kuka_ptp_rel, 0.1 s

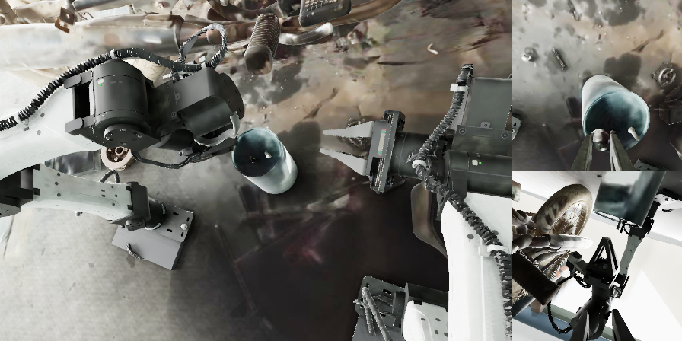R joints 6 67 44 -36 -81 103, 198 -100 244, -3 99 -14, -94 -7 -32, 22. L joints -58 83 81 -80 -12 -87, 175 79 205, 26 -1 -97, 48 -86 13, 17. Camera 49 -192 712, 16 37 -92, 33 -90 -30

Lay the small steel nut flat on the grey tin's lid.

R: GRIP(22.1)
L: PTP_REL {A1 0.06, A2 1.74, A3 0.74, A4 0.37, A5 0.45, A6 -0.48}
L: GRIP(0.0)
